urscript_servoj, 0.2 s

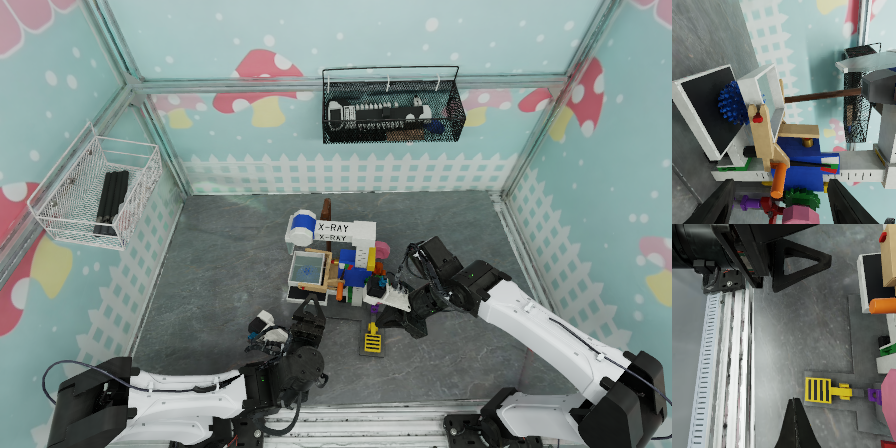R joints 35 74 62 -53 -37 -39, 174 -54 196, -8 68 -73, 98 -7 -17, 0. L joints -75 63 20 23 -66 -96, 218 102 182, 98 -12 -15, 12 -23 97, 70. Camera -121 48 892, 63 -1 -77, -1 -100 0
servoj([0.6175, 1.2961, 1.0863, -0.9326, -0.6493, -0.6767]) # right
rq_move(255) # right
servoj([-1.3004, 1.0958, 0.3533, 0.3941, -1.1485, -1.6809]) # left
rq_move(65) # left

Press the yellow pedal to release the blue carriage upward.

servoj([0.7086, 1.2459, 0.9602, -0.8522, -0.5346, -0.5488]) # right
servoj([-1.2975, 1.0951, 0.3487, 0.4098, -1.1470, -1.6672]) # left
rq_move(63) # left
